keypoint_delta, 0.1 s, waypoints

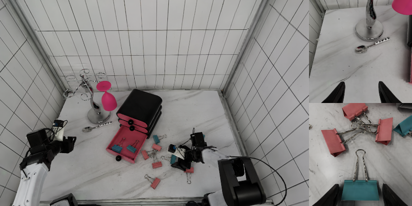R 105 885 355, -65 74 17, 24 -1 97, 67. L -421 746 403, 5 65 75, 100 0 -7, 54. Camera 901, 0 76 65, 100 0 0

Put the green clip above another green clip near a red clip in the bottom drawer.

R499508498517504539498506456 L500500500504500499495500500
